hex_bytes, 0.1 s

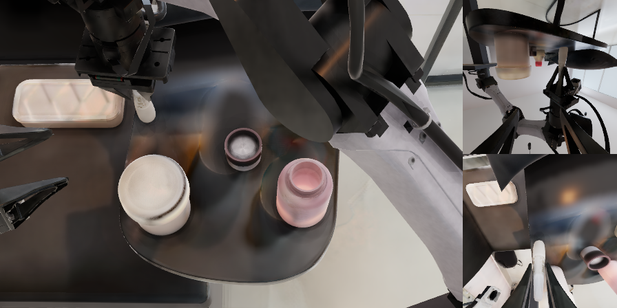R -142 643 375, 0 100 -1, 99 0 -12, 18. L -227 599 268, 89 18 41, -42 2 91, 59. Camera 1328, -4 91 41, 100 5 0

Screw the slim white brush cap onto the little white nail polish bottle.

8097F07E281581080AD8580080080080080080057A
